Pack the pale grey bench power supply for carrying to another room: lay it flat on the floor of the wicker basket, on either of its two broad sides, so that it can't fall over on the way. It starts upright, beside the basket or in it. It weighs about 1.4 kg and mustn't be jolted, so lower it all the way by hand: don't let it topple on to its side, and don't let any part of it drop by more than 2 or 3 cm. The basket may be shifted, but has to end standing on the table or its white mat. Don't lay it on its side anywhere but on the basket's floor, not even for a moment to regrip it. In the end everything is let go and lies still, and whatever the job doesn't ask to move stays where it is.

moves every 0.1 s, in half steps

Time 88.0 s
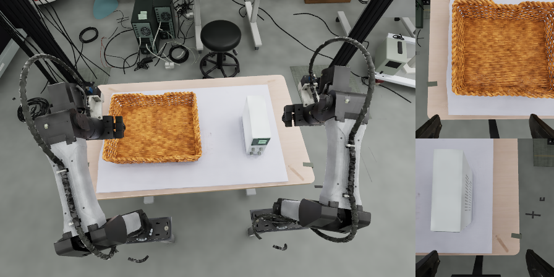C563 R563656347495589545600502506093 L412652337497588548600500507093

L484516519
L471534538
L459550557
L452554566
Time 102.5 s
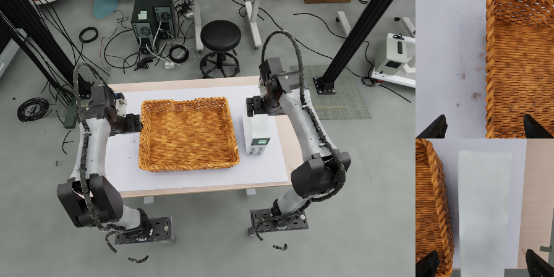C563 R539675365498596528600501505093 L416684356507593537599488510083

R489510515498504498500 L477410458510504501508
R491508515498504498500 L479414460508504499500
R493504513 L486432473508504499500
R495502512 L488440477508504499500
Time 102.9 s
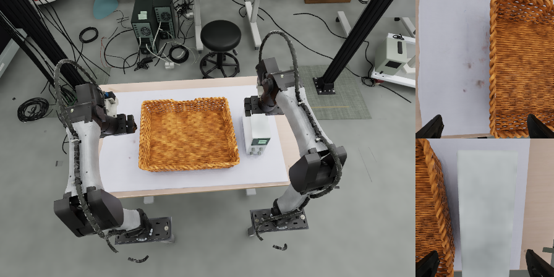C563 R538677366498597526600500505093 L413676350507592537599488510089

R497498508500502498500 L490448479508504501500
R497498508 L486446481510502501500
R497500508 L487444487514502501500
R498500506 L489448491514502501500
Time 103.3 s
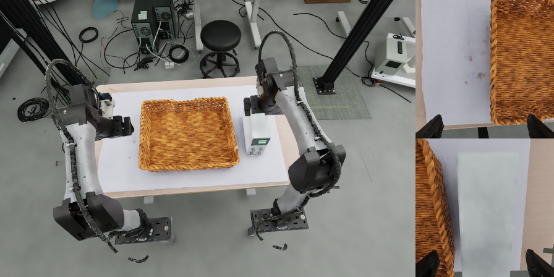C563 R538678366498597525600500504093 L412672346508593536599487510089

R498500504 L490454495514504501500
R498500506 L490456499512504501500
R498500504498502498500 L488456499514502501500
R498502504 L488454499514502501500
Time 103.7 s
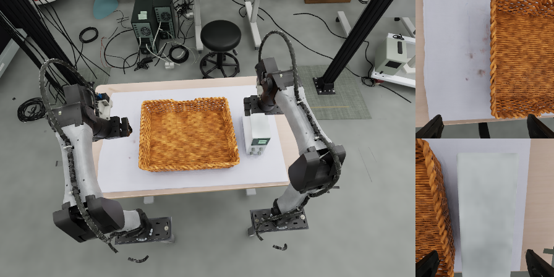C563 R538678367498597525600500504093 L412669343509593535599487510089

R498502504 L490460501514502501500
L492462505514502503500
R498496500 L493466509514502503500
R498496500 L491468511514502503500
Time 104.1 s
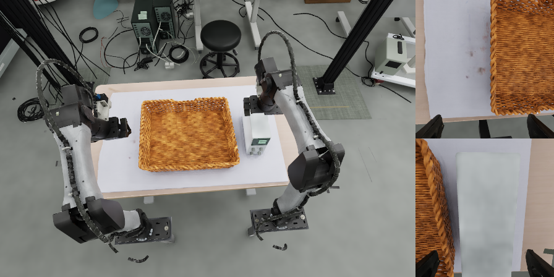C563 R538679367499597525600500504093 L411668342509593535599487510089

R498496500 L491468511516502503500
R498496500 L491468513516502503500
R498496500 L491468513516500503500
R498496500 L491468513516500503500
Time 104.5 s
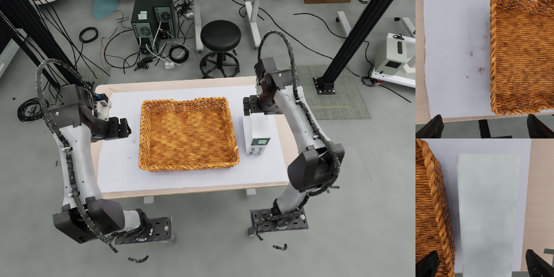C563 R538678367499597525600500504093 L412668342509593535599487509089

L491470513514500503500
L491470513516500503500
L491470513514500503500
L491470513514500503500
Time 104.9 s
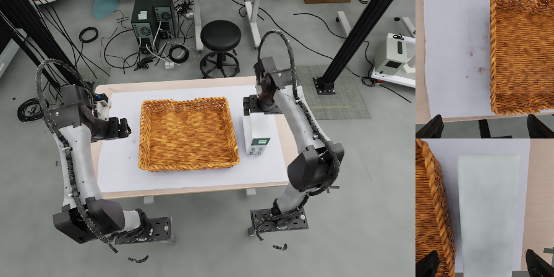C563 R538678367499597525600500504093 L412668342509593535599487509089

L491470513514500503500
L491470515516500503500
L491470515516500503500
L491472513514500501500
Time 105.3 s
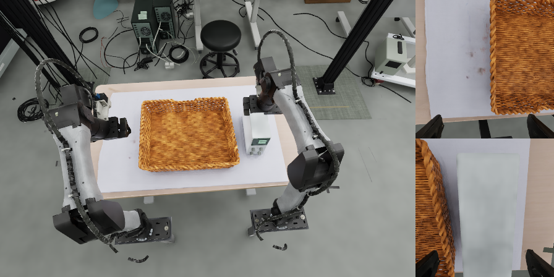C563 R538678367500597525600500503093 L412668342509593536599487509089

L491476513512500501500
L491476513512500501500
L493480513512502501500
L493482511510502501500
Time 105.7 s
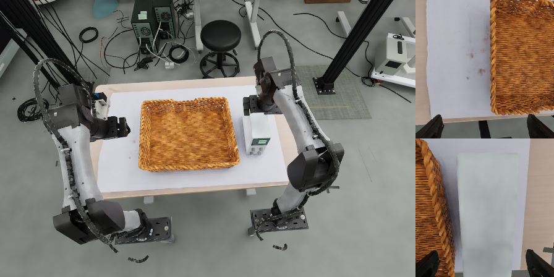C563 R538678367500597525600500503093 L411667342509593537599487509089

L493482511510502503500
L493482511510500503500
L493482511510500503500
L493482511510500503500
L493482511510500501500
L493482511510500501500
L493482511510500501500
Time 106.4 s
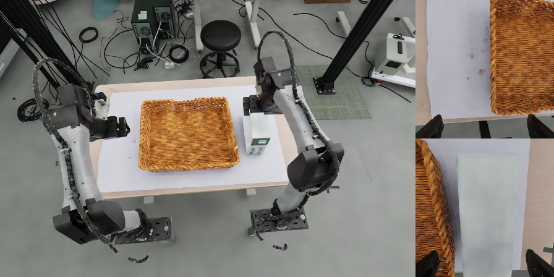C563 R538678367500597525600500504093 L411666342509592537599487509089

L495484512510500503500
L495484512510502503500
R506520502 L495484512510502503500
R512540505 L495484510508500501500
R512540505 L495484510508500501500
R509540507 L495484510508500501500
R507530515506500502500 L495486510508500501500
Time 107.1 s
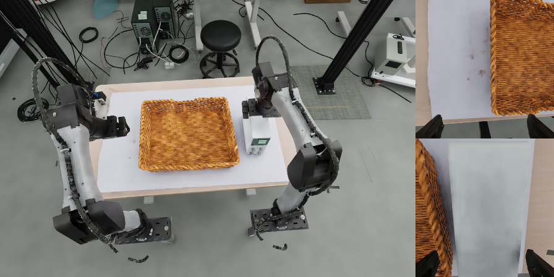C563 R538684367500597523600499504093 L411666343509592538599487509089

R507536513 L495488510508500501500
R507526511 L495490508508500501500
R507520511 L497490508506502501500
R507518511 L497490508506502501500
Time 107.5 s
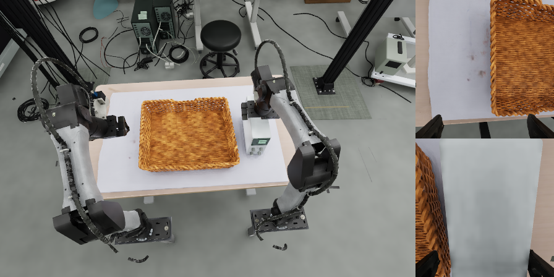C563 R537688368500597524600499503093 L411666343509592538599487509089

R507522507 L497492508506502501500
R508524505 L498492506
R507522507 L498492506
R507524507 L498492506
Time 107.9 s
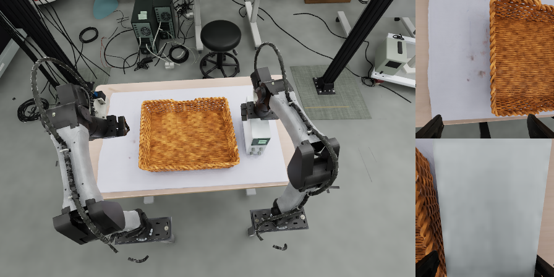C563 R537691369500597525600500503093 L411665343509592539599487509089

R510522505 L496492506
R510520503 L496492506
R510516501 L498492506
R508514501 L498492506
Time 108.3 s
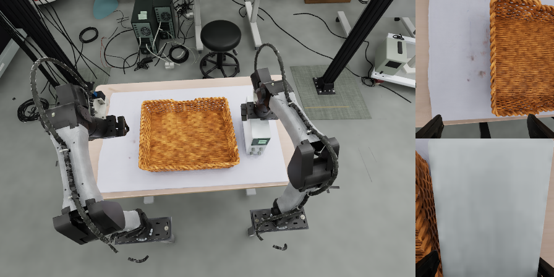C563 R538691370500597526600500503093 L411665343509592539599487508089

R508514499 L498492506
R508514499 L498492506
R508514499 L498492506
R508514497 L498492506
R508514497 L498494506
R508514497 L500496504
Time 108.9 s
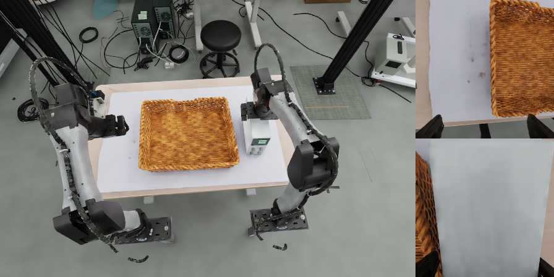C563 R538692370499597526600500503093 L410665344509591540599487508089

R508514497
R508514497
R508512497
R506510499
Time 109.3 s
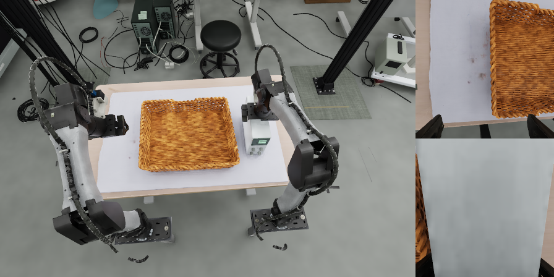C563 R538693370500597525600499503093 L410664344509591541599487508089

R502504500
hold
hold
R500502498500500500460
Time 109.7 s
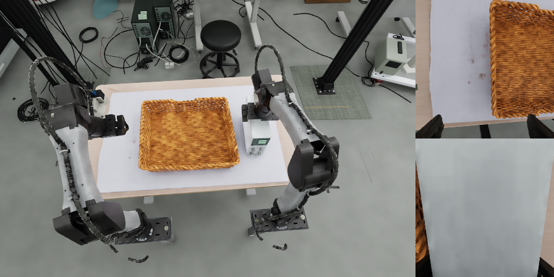C563 R539693370500597525600499503085 L410664344509591541599487508089

R500502498500500500460
R500502500500500502474
R498502500500500502478
R496500500500500502478
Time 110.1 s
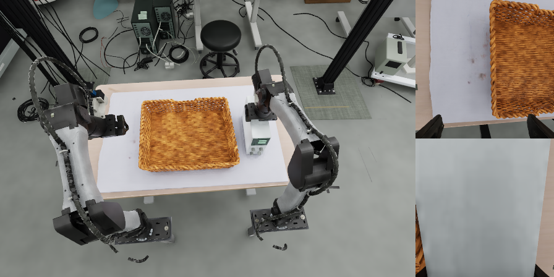C563 R539693370501597525600498503073 L410664344509591541599487508089

R496500500500500502478
R496460500
R496420500
R496384502
R496348500508500503490
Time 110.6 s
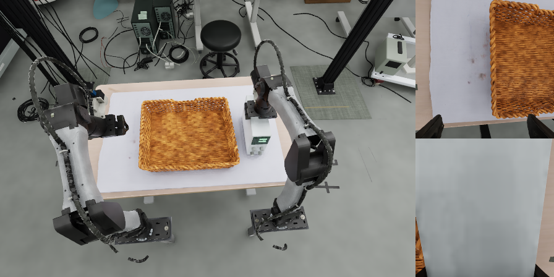C563 R539691370502599517600498503073 L410664344509591541599487508089

R498358498516500505490
R500338504526500506490
R499332506528500506490
R500356504526500504490
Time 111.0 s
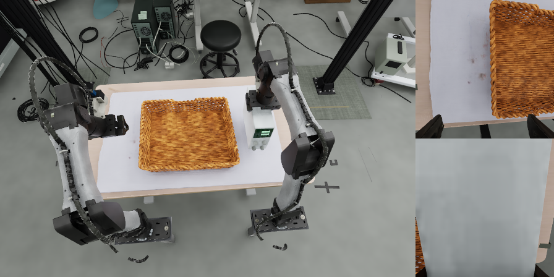C563 R538678370501599516600498503073 L410664344509591541599487508089

R500352504538500507490
R502350500546500508490
R502368496540500507490
R502386502538500507490
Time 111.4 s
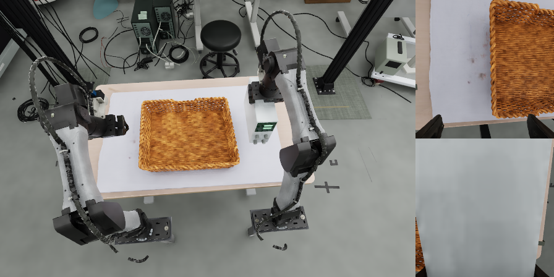C563 R538666371500597522600499503073 L410664344509591541599487508089

R499410508536500507490
R499424508532500505490
R499424510532500507490
R499424512534500507490
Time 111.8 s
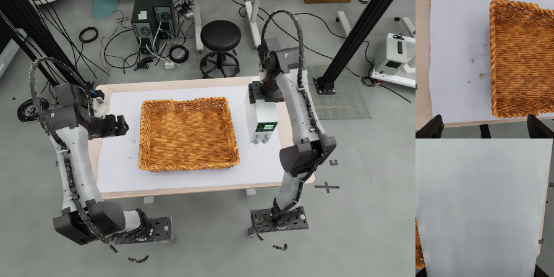C563 R538665370500598522600499503073 L410664344509591541599487508089

R499422514536500507490
R499422516536500507490
R499422516536500507490
R499422516536500507490
R499422516536500507490
R499422516536500507490
R499424516536500507490
R499430514532500507490
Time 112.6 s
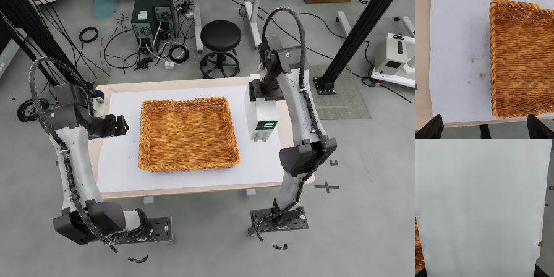C563 R538663371499597525600500504073 L410664344509591541599487508089

R499442508526500504490
R500452502520502504490
R500460500518502504490
R484446495524500504490
R467432489530500507490
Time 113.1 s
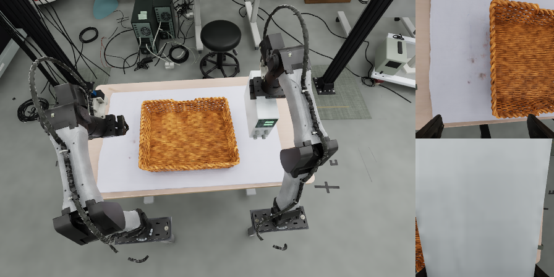C563 R538660372499596529600500504073 L410664344509591541599487508089

R443418483539502511490
R423410481547502518490
R413412483550502522490
R408424492544504524490
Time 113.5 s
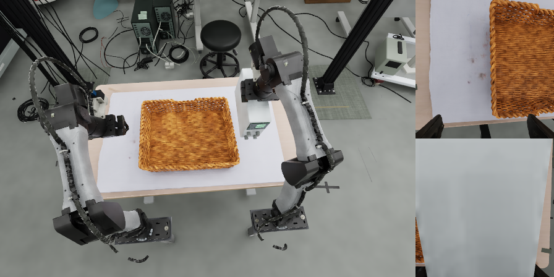C563 R527653365493591540600504508073 L410664344509591541599487508089

R409436506538508523490
R408444518536510523490
R433448529534512521490
R429452532532512521490
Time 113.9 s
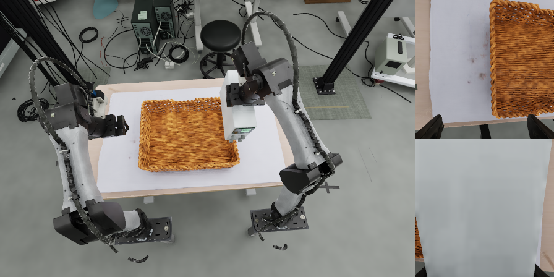C563 R515650361487589543599509510073 L410664344509591541599487508089

R421456535528512520490
R407460534526512520490
R417460537525510518490
R411472537520508520490
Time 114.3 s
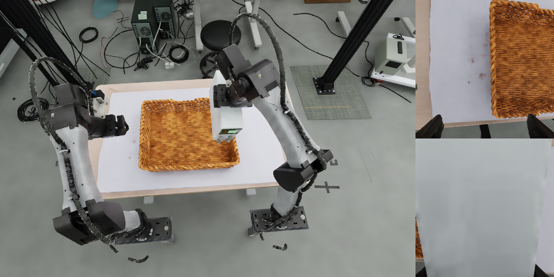C563 R506650360485588544599512510073 L410664344509591541599487508089

R413482535519508518490
R405488530517510517490
R423484530517508515490
R415486527518508520490
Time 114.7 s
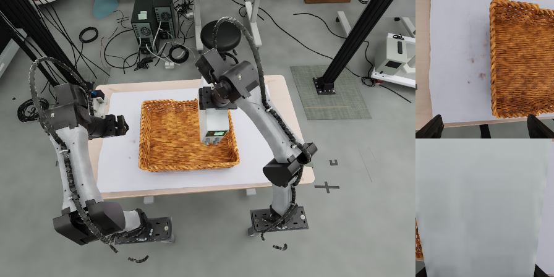C563 R494654360484589542599513510073 L410664344509591541599487508089

R413486527520508522490
R401486528522508524490
R413484533524508524490
R403486536526508526490
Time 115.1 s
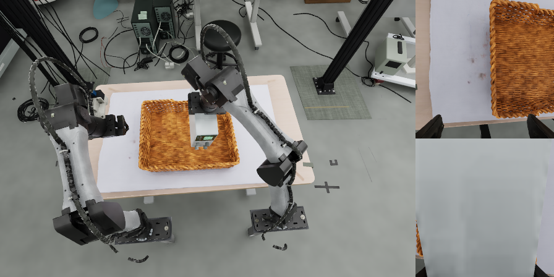C563 R485658358482590540598516511073 L410664344509591541599487508089

R397482535528510530490
R387484533527510532490
R403484534526508528490
R397486533523506532490
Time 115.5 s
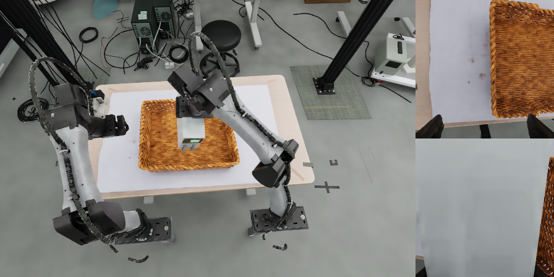C563 R474661357477588542597520512073 L410664344509591541599487508089

R393484535521506536490
R393478535519506538490
R389476537516500548490
R385470534511494557490
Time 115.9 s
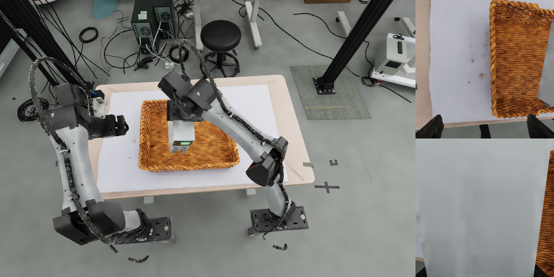C563 R465667358473588540596525511073 L410664344509591541599487508089

R387472535505490561490
R389476537497490558490
R393478535498490552490
R402482538498494546490
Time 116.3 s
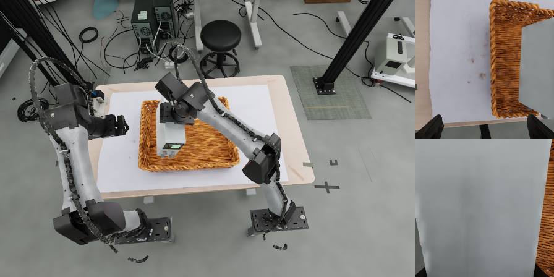C563 R456675358462588529592536513073 L410664344509591541599487508089

R415476537500496542490
R421462533502496542490
R421452529506498545490
R419450527506498543490
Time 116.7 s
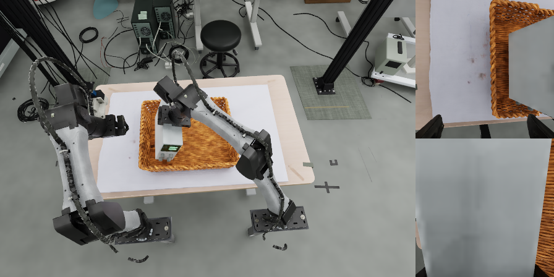C563 R453683360462590522592537510073 L410664344509591541599487508089

R430458522506498545490
R440472519502496546490
R465492513498496542490
R488496505495498538490
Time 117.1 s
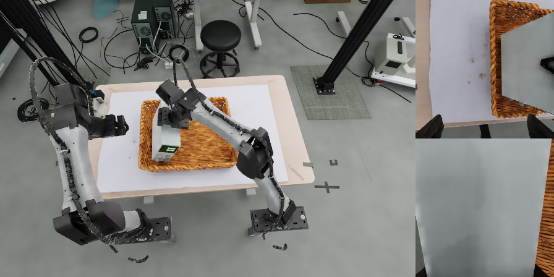C563 R451689361456588519590544508073 L410664344509591541599487508089

R490482501497498532490
R500504496494500528490
R509524491490500523490
R517538487486500523490
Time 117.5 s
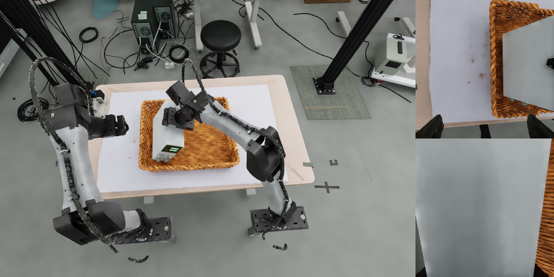C563 R454690361447583518585552508073 L410664344509591541599487508089

R509536487487500515490
R515540487486498525490
R521542486485498535490
R517542487485498533490
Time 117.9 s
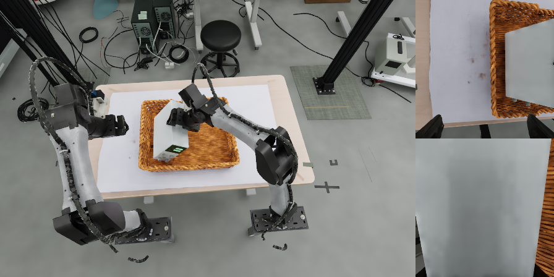C563 R458692362437575518577563507073 L410664344509591541599487508089

R511538487485496533490
R509536487487494533490
R507536485487494535490
R505532484489494533490
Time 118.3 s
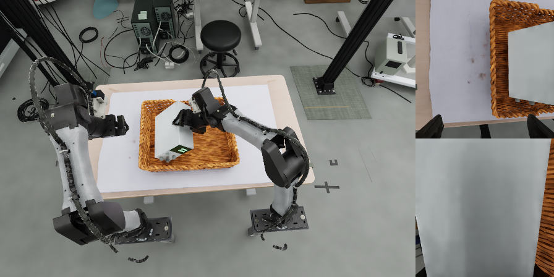C563 R462694362426566516567574505073 L410664344509591541599487508089

R501530484489494531490
R499526484491494531490
R499524486491492531490
R495520486492492527490
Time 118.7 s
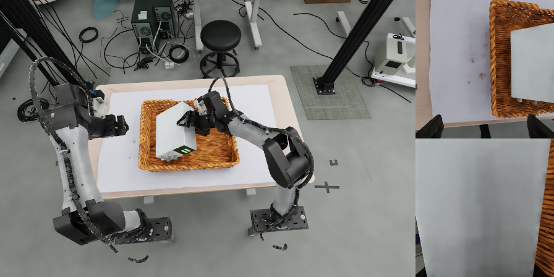C563 R464696363420557516559581504073 L410664344509591541599487508089

R491516483492492521490
R488512481495492516490
R485510483495494512490
R485510483495494510490
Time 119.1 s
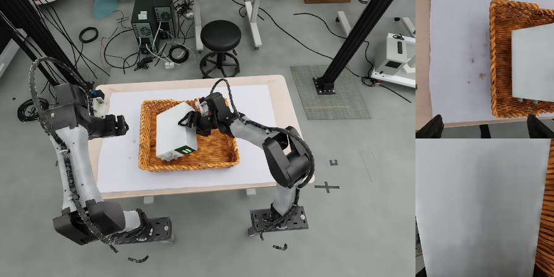C563 R465697363417554515555584504073 L410664344509591541599487508089

R487510485495494510490
R487510485495494510490
R487508485495494510490
R487508485495494510490
R492524477489492507514
R498538472486492505507
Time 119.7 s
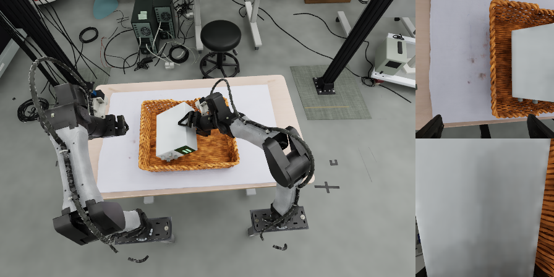C563 R465697363417554516555584504073 L410664344509591541599487508089

R508552471485490509520
R521568468485490513511
R525580466483490511508
R525582468483490509500
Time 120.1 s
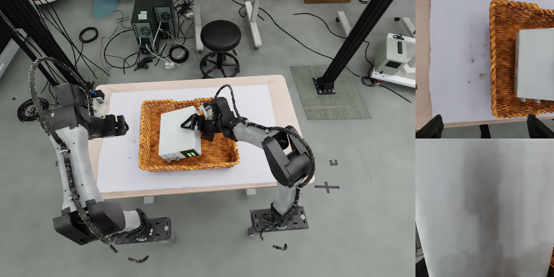C563 R469703361416552514553585500093 L410664344509591541599487508089

R508558477489490507500
R506554476489490507500
R506554474488492505500
R510560473488492503500
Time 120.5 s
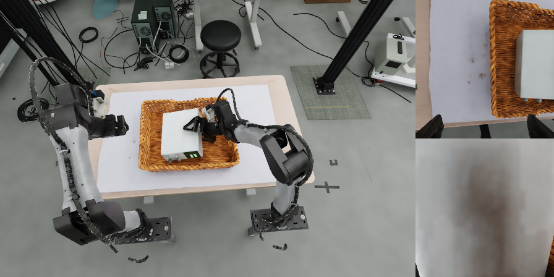C563 R471707362416552514552585500093 L410664344509591541599487508089

R508558473486492501500
R508556471486492501500
R507554470486492501500
R508556471486492501500
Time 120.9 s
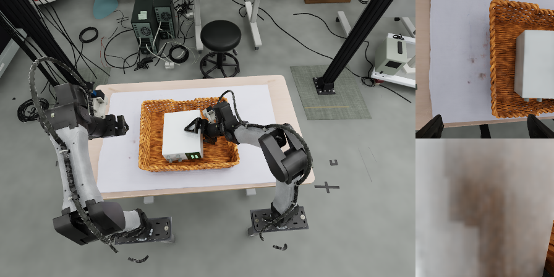C563 R472709362416552514553585499093 L410664344509591541599487508089

R508558471486492501500
R511560469486492501500
R511564469484494501500
R511564469484494499500
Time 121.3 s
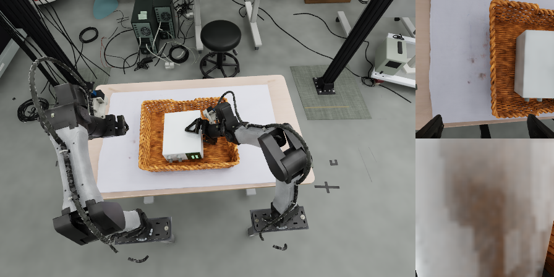C563 R472710361415551514551586500093 L410664344509591541599487508089

R511564469484494497500
R511566469482494496500
R511566469482496496500
R510564471482496495500
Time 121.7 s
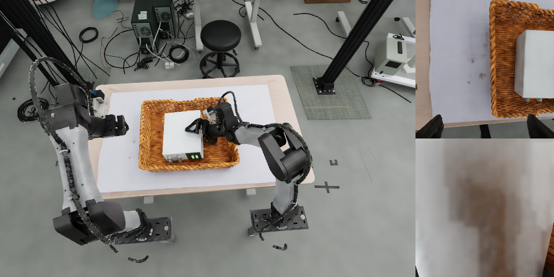C563 R472710361414550513551586500093 L410664344509591541599487508089

R510564471482496495500
R510566471482496495500
R510564471482496495500
R511566469482496495500
R511566469482496495500
R510564471482496495500
R510566471482496495500
R511566469482496495500
R510564471482496495500
R511566469482496495500
R511566469482496495500
R511566469482496495500
R511566469482496495500
R510566471482496495500
R508564471483496493500
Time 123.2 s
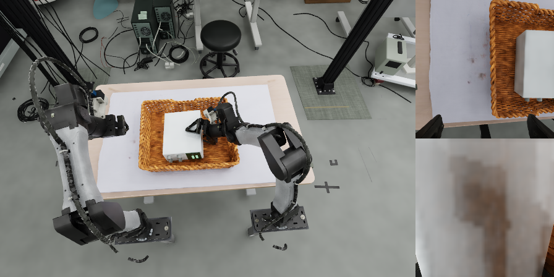C563 R472709361413547512548588501093 L410664344509591541599487508089

R510562473483498491500
R510564475483500487500
R512564475483502487500
R512556479485500487500
R511550483487500487500
R513542487489500485500
R515534489491500483500
